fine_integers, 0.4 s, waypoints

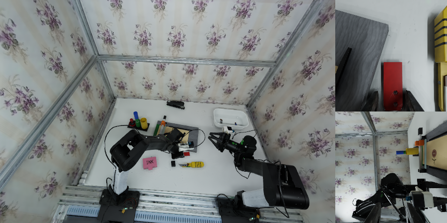R 307 -164 191, 45 89 -3, -6 0 -100, 32. L 272 -18 14, 8 -54 -84, -99 -17 1, 36. Camera -127 58 889, 65 4 -76, 7 -100 1
30677,-16357,19098,-15534,4085,-3227,3159,27161,-1822,1448,20676,-17333,6009,3641

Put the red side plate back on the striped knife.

30689,-16354,19072,-15535,4089,-3222,3200,27334,-2100,1123,20691,-17295,6337,3656
